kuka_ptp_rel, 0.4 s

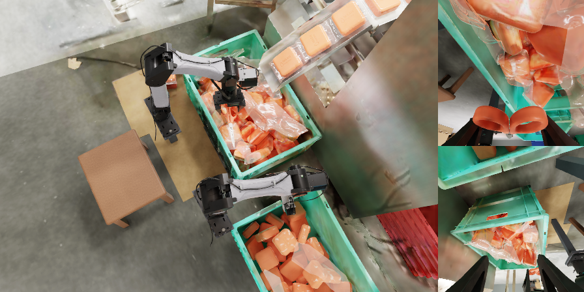R joints -19 87 74 -77 -17 87, 259 -262 490, 9 29 -95, -96 28 -1, 65. L joints -22 94 68 -64 17 -92, 244 81 430, -12 -25 -96, 94 -34 -3, 73. Camera -36 -352 1662, 13 25 -96, 88 -48 0

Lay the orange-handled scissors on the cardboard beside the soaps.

R: PTP_REL {A1 0.02, A2 0.06, A3 0.00, A4 -0.03, A5 -0.01, A6 -0.07}
R: GRIP(65.9)
L: PTP_REL {A1 9.20, A2 -4.17, A3 -3.95, A4 -2.73, A5 -0.13, A6 8.18}
L: GRIP(32.3)
